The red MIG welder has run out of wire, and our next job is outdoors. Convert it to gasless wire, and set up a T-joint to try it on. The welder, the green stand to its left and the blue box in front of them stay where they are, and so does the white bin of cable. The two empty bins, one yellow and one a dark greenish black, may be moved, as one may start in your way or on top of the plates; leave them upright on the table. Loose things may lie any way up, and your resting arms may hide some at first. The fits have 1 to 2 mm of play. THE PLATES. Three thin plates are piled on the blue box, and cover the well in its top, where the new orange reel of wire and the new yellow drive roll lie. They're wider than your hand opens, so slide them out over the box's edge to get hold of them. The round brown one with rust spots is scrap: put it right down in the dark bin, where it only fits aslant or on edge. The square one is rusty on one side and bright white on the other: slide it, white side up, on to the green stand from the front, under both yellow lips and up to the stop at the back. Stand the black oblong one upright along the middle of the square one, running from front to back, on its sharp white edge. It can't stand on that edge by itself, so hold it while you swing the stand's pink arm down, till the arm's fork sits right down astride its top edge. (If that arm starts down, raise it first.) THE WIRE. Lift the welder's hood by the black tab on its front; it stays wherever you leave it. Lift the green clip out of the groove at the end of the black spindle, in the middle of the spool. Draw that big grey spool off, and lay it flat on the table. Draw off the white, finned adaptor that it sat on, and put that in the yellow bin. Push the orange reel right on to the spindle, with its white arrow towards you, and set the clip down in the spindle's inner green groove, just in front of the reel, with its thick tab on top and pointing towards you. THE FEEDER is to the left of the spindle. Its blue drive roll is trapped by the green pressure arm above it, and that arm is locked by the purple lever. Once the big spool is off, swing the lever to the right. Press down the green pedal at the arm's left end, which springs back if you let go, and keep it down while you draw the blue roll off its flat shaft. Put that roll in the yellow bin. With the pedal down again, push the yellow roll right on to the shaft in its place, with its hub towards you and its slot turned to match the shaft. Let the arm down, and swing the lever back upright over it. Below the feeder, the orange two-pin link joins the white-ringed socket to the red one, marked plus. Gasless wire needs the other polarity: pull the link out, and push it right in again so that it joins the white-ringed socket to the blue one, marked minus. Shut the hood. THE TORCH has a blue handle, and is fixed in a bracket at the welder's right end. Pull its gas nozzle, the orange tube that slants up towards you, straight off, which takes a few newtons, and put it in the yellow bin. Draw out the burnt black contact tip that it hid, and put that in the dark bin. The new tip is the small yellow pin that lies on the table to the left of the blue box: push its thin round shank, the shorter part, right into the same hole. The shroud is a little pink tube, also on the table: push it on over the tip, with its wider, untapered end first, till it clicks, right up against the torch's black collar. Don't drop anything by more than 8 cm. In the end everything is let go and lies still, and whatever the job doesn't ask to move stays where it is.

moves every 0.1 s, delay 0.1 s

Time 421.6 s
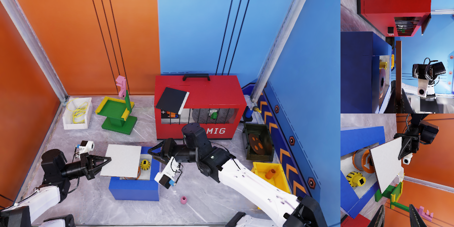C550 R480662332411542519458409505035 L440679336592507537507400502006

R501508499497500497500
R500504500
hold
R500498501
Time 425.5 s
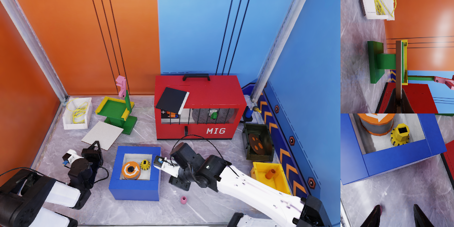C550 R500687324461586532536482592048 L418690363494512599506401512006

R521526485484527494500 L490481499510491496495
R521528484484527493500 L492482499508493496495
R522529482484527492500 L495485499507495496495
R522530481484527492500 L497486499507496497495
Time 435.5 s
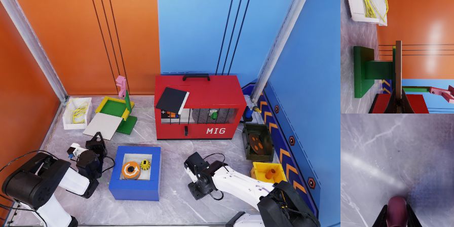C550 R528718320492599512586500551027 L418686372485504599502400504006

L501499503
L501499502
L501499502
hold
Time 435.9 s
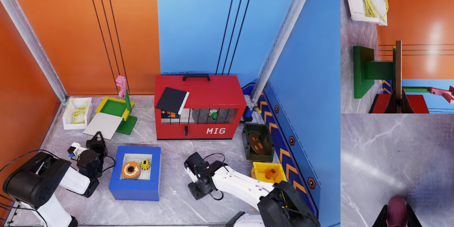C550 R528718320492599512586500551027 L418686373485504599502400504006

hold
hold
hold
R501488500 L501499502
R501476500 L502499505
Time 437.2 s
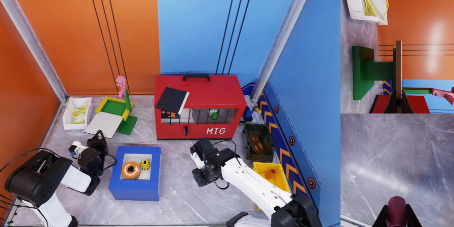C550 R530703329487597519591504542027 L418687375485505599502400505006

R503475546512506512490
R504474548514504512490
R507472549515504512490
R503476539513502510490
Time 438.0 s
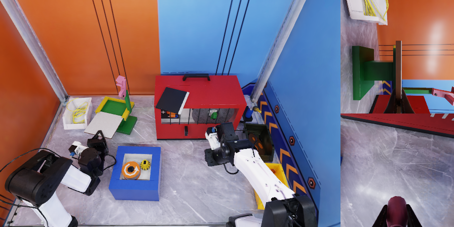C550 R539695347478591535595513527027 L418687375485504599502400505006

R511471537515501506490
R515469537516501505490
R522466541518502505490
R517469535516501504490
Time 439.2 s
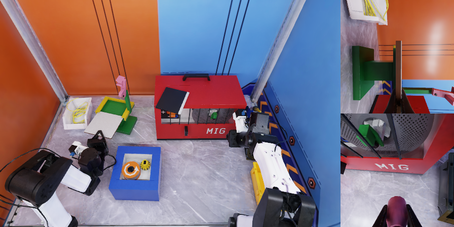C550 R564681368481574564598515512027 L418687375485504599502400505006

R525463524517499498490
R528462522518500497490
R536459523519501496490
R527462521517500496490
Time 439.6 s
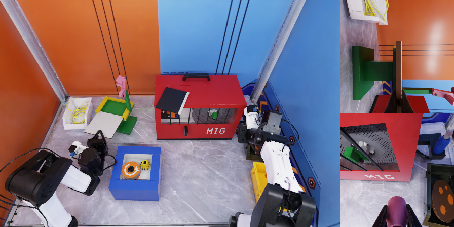C550 R573677371485568572599513508027 L418687375485504599502400505006

R527461520517499495490
R530460517518500494490
R538457516519501493490
R530461515516500494490
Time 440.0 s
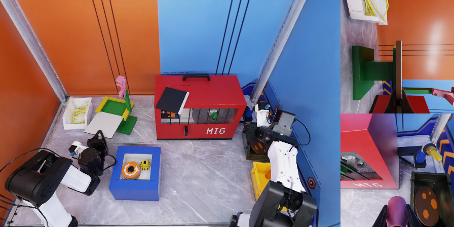C550 R582672373489563577599511505027 L418687375485504599502400505006

R529461517516499493490
R528464517516499492490
R529465516516500492490
R522472520514499492490
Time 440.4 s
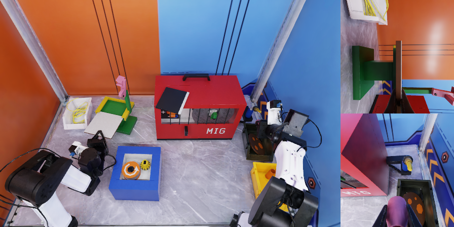C550 R593667375496555583600507501027 L418687375485504599502400505006

R512477525512497493490
R507480527511496494490
R506481525510497495490
R504477521510497495490
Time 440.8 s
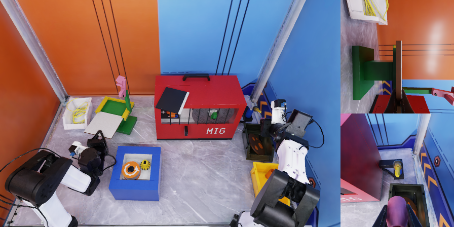C550 R598669378498553585600505499027 L418687375485504599502400505006

R502476519510497495490
R502476519510498495490
R502479519509498495490
R503481520508498496490
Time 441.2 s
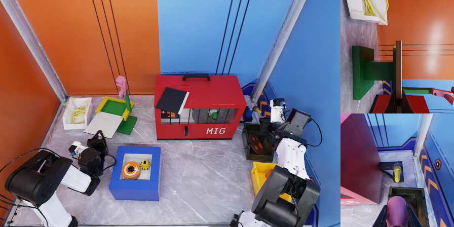C550 R598669381497551586600504501027 L418687375485504599502400505006

R504482519508499496490
R505480516508499496490
R504478514508500496490
R504477512508500496490
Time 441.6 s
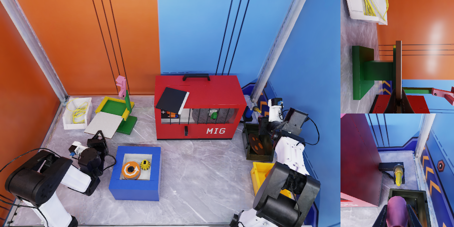C550 R597671383496551586600504502027 L418687375485504599502400505006

R504477512508500496490
R504478511508500496490
R504478511507500496490
R504480509506500497490
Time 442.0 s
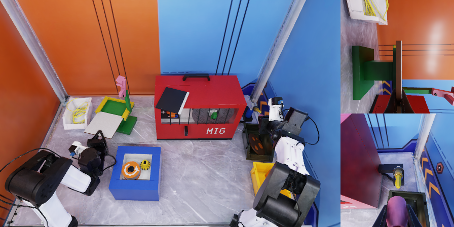C550 R597670384497550586600503502027 L418687375485504599502400505006

R503486507505500498490
R501494503
hold
R499503499
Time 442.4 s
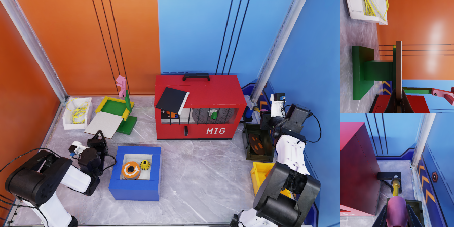C550 R599664386499544590600500502027 L418687375485504599502400505006

R499504499
R499504499
R499504499
R499503499
R499503499
R499503499
R499503499
R499503499
R499504501 L502500506
R499506503499499501490 L503501511501500499495
R499507506 L505501517
R499506507 L506501522
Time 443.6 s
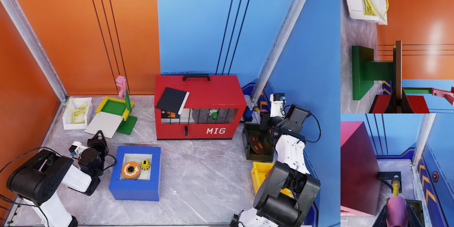C550 R599665387498545589600500502027 L418687375485504599502400504006

R499503509 L506500523
R500500510 L506500523
R501499511 L507500523501500500495
R502498511 L507501524
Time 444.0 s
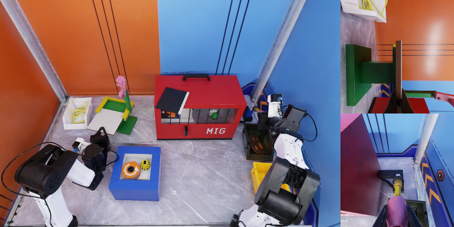C550 R598669388497547588600502503027 L420687380485503599501400503006

R503498511 L507501524
R503499512 L506500522501500500495
R503500512 L506500522
R502500512 L506500523
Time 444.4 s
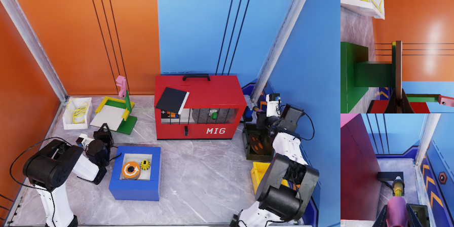C550 R598670392496546589600501503027 L422688386485501599500400501006

R502498509 L504500518
R502498508 L504500517
R502498507 L504500516
R502498508 L504500517
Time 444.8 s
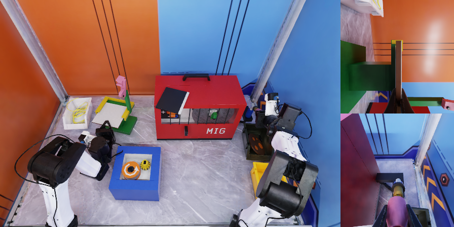C550 R598672394497545589600501503027 L423688390485500599500400500006

R502497507 L504500514
R502496505 L503500514
R502495503 L503500514499500500495
R502495503 L504500516
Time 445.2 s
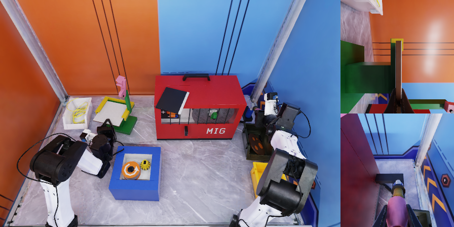C550 R598672395497545589600501503027 L423688393485500599500400500006

R502495503 L504500515
R502495502 L503500512
R502496501 L502500509
R502498500 L502500508
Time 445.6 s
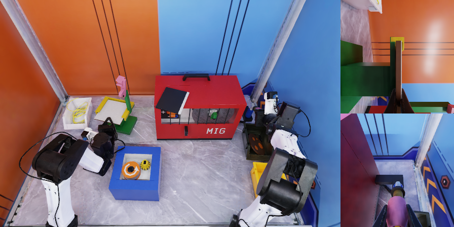C550 R598671396497545589600501503027 L424688395485500599500400500006

L502500508
L501500507
L501500504
L500500503
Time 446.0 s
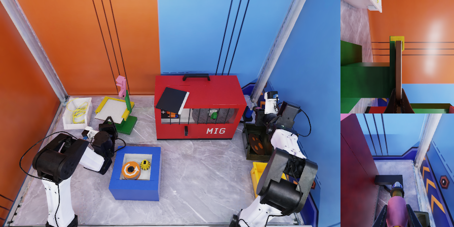C550 R598671396497545589600501503027 L424688396485500599500400500006

L500500503
L500500503
L500500503
L500500503
L500500503
L500500502
L500500502
L500500502
L500500502
L500500503500500500533
L500500503500500500533
L500503501499500500523
L500513498495500502500
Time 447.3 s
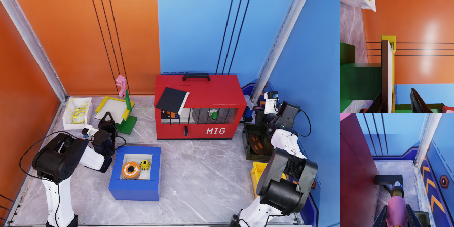C550 R598671396497545589600501503027 L424685398485496599499400496037

L500513498495500502500
L500513498495500502500
R500500502 L498512487493501502500
R500502504 L496512476492501503500
R500502503 L493512465490501503500
R500503502 L490510459490500503500
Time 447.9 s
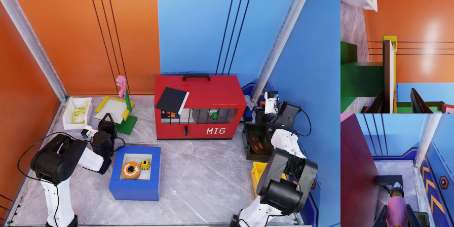C550 R598671396497545589600500503027 L424685395486498599499400498037

R499502502 L490508458490500503500
R500502502 L490509458489500504500
R500501502 L495497468493500503500
R500501501 L500485478496501502500
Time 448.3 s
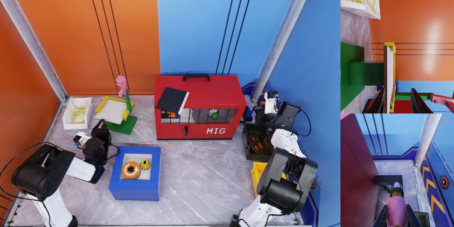C550 R598671396497546589600501503027 L421682384486502599500400502037

R499500501 L502485486497501502500
L513488488496503502500
L523490490496506503500
L531488492496507503500
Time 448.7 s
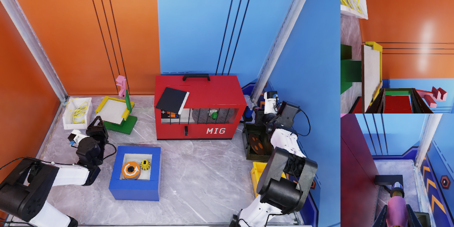C550 R598672397497546589600501503027 L422671380488497599499400497037

L535486493497507502500
L538487493497507502500
L539492492496507503500
L539497491495507503500
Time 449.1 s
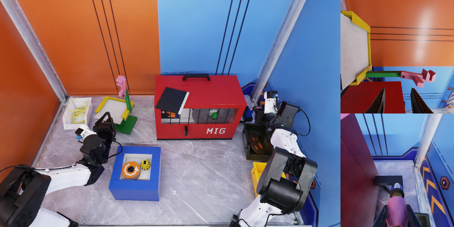C550 R598671397498545589600500503027 L435663379499494600497400494037

L538498490495506503500
L539498490495506503500
L540498490496505503500
L540499490496505503500
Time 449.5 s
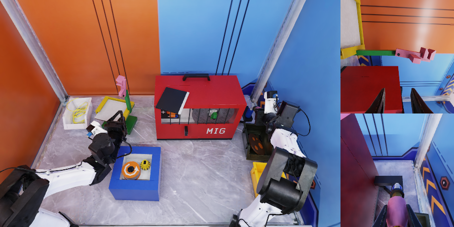C550 R598671397498545589600500503027 L449658377510494599496400494037

L540502490495505503500
L525511493494502504500
L526515494493502505500
L530516493493503505500
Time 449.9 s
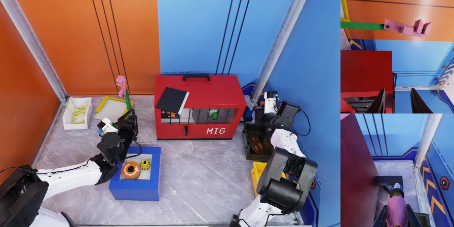C550 R598671397498545589600500503027 L461653374518492598494400493037

L541512491494505505500
L545511490494505505500
L542512491494504506500
L538513492494503506500
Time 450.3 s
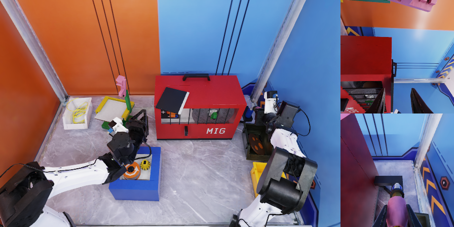C550 R598671397498545589600500503027 L472651372525493597494400495037

L525516495495502506500
L521516496495501506500
L518517497495500506500
L520515497496500506500
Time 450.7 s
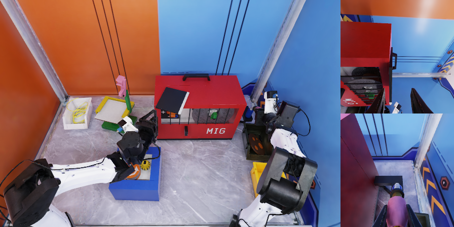C550 R598671397498545589600500503027 L483650371530494595494400496037

L518515496496500506500
L514516497496500506500
L509516498496499506500
L508516498496499506500
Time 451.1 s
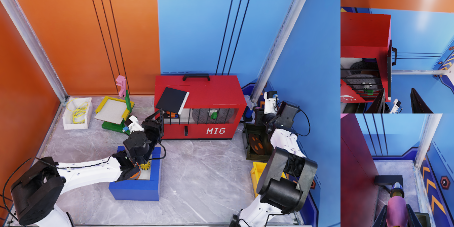C550 R598672397498545589600501503027 L489650371533494594494400496037

L509516498496499506500
L510516498496499507500
L511516499496499507500
L509516499496499507500
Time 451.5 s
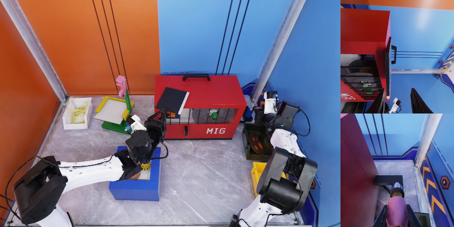C550 R598672397498545589600501503027 L491649371534495594495400496037

L506517498496499506500
L504518497496499506500
L503518497496498506500
L503518497496498506500
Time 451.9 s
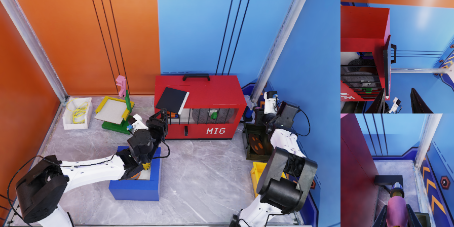C550 R598672397498545589600501503027 L493649371534495594495400496037

L502518498497498506500
L501516499497499506500
L499511500498499504500
L498506499499499503500
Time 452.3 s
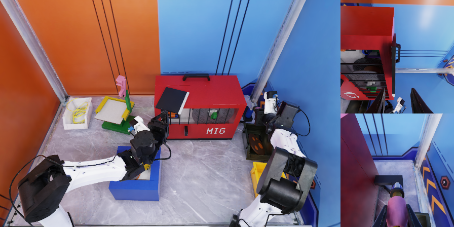C550 R598672397498545589600501503027 L494651371534498594497400499037

L499504499
L499503499
L500502499
L500502499
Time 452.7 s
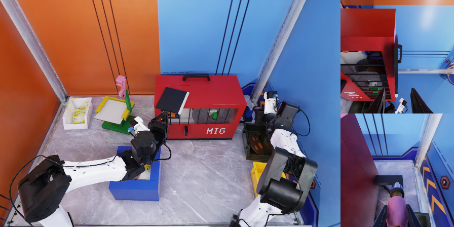C550 R598672397498545589600501503027 L493652371533499594500400499037

L499502499
L500502499
L499502499
L500502500
hold
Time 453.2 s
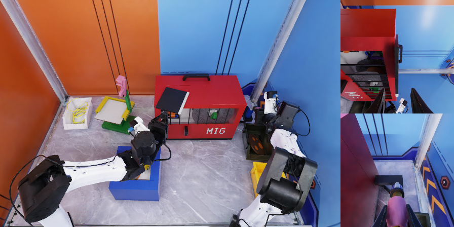C550 R598672397498545589600501503027 L493653370533500594500400500037

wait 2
R500501502 L501499509
R500502504 L502500516
R500502504 L502499517
R501502504 L503493520
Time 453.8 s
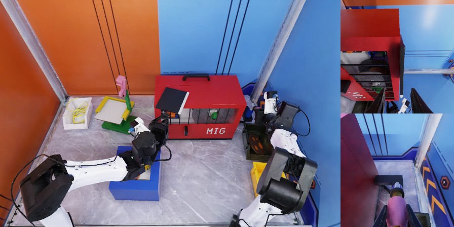C550 R598672397498545589600501502027 L494656371533501595502400501037

R501502504 L504487519502500497500
R500502504 L505485518503500497500
R500502504 L504488517502500498500
R501502504 L503490513
